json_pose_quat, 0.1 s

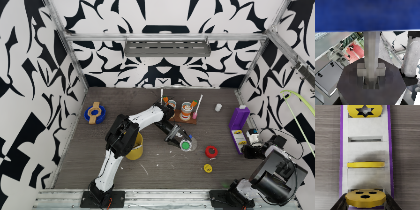R 232 -447 33, 52 3 -86, 3 -100 -1, 43. L 198 -84 180, -66 -73 -15, 49 -58 65, 48. Camera -151 59 883, 64 -1 -77, -1 -100 1
{"right": {"position": [0.232, -0.447, 0.033], "rotation": [0.011, -0.963, -0.013, -0.268], "gripper": 0.043}, "left": {"position": [0.198, -0.084, 0.180], "rotation": [0.455, 0.758, 0.046, -0.465], "gripper": 0.048}}

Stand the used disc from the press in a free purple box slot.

{"right": {"position": [0.232, -0.447, 0.032], "rotation": [0.010, -0.964, -0.012, -0.267], "gripper": 0.040}, "left": {"position": [0.205, -0.089, 0.136], "rotation": [0.459, 0.820, -0.101, -0.327], "gripper": 0.005}}
